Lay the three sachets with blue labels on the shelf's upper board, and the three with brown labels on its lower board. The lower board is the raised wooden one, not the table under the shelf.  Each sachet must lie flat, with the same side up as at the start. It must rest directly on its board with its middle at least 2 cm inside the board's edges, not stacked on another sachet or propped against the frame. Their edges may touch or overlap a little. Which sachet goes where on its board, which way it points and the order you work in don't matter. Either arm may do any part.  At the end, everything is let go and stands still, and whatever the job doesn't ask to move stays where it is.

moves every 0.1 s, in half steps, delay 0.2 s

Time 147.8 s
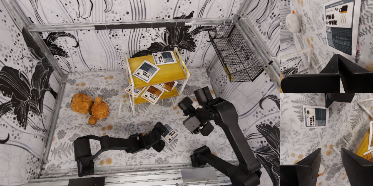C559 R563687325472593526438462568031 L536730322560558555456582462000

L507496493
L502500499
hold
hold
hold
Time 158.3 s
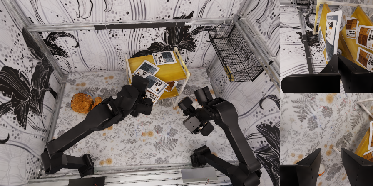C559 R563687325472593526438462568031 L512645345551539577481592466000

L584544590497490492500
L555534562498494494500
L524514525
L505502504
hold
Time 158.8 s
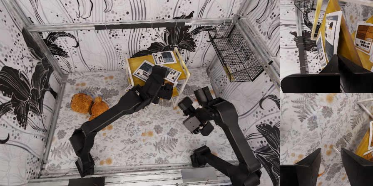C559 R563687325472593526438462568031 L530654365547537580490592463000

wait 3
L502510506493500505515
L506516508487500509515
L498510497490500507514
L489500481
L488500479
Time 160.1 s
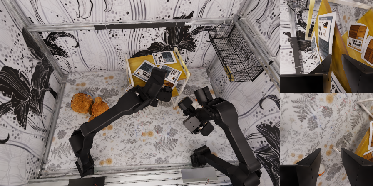C559 R563687325472593526438462568031 L528655361546544577486590458016

L488490479
L489492484500502500500
L490492485
L491492484
L491492487500502500500
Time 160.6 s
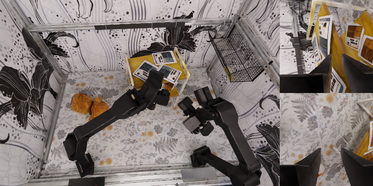C559 R563687325472593526438462568031 L525653356547543577485590458016

L492494488
L493494490
L494496492
L494496492
L493494490
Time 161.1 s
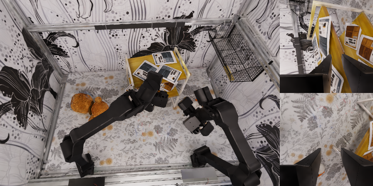C559 R563687325472593526438462568031 L524652353548544576484589458016

L494498492500502500500
L494494492
L495498493
L495496493
L497496492
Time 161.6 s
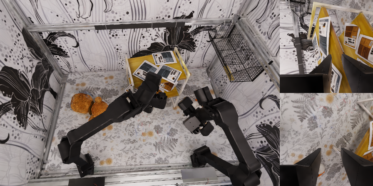C559 R563687325472593526438462568031 L522651351549544575484590458016

L494496492
L494496492
L493494493
L495496493
L498496497
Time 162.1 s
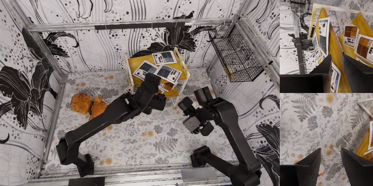C559 R563687325472593526438462568031 L521650349549544575484590459016

hold
hold
hold
hold
hold
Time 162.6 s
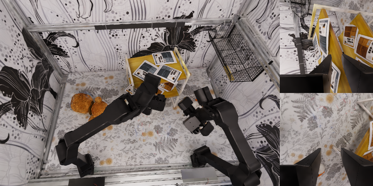C559 R563687325472593526438462568031 L521650348549544575484590459016

hold
hold
hold
hold
hold
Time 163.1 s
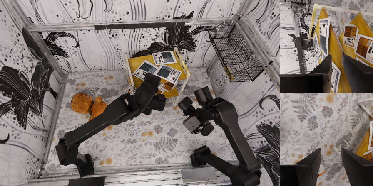C559 R563687325472593526438462568031 L521650348549543575484590459016

hold
hold
hold
hold
hold
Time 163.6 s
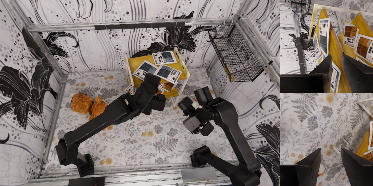C559 R563687325472593526438462568031 L521650348549543575484590459016

done
